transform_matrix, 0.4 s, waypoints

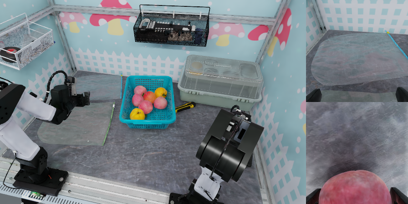R 197 -445 36, 1 -26 -96, -24 -94 25, 88. L 395 317 119, 94 15 -31, 15 -99 -1, 94. Camera -242 -194 744, 71 14 -69, 19 -98 0
right matrix: 0.970 -0.245 0.011 0.197 -0.233 -0.936 -0.263 -0.445 0.075 0.252 -0.965 0.036; gripper: 0.088
left matrix: 0.311 0.153 0.938 0.395 0.043 -0.988 0.147 0.317 0.949 -0.005 -0.314 0.119; gripper: 0.094

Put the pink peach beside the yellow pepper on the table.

right matrix: 0.973 -0.226 0.050 0.217 -0.208 -0.949 -0.237 -0.400 0.101 0.221 -0.970 0.121
left matrix: 0.311 0.153 0.938 0.396 0.043 -0.988 0.147 0.317 0.950 -0.005 -0.314 0.119
